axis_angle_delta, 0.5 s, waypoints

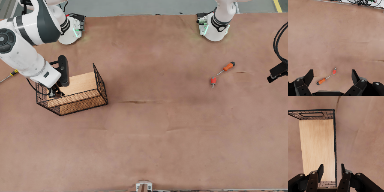R 543 -358 310, 0 0 -100, 97 23 0, 45. L 585 511 463, 6 -10 -99, 9 -99 10, 89. Camera 858 30 1040, -36 -1 -93, 1 100 -2

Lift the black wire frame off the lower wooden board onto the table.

right position: 0.7 0.7 -10.3; rotation: -0.05 0.10 0.99 0.5; gripper: 4.5
